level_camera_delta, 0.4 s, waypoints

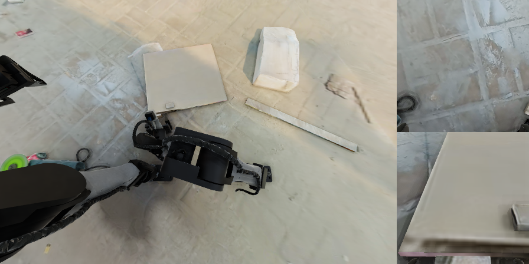R -204 535 208, -21 32 93, 97 -1 22, 69. L -452 251 171, -28 89 36, 78 0 62, 83. Camera 550, 0 97 24, 100 0 0

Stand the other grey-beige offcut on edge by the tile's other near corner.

R518462484508498501515 L556541515489510492485
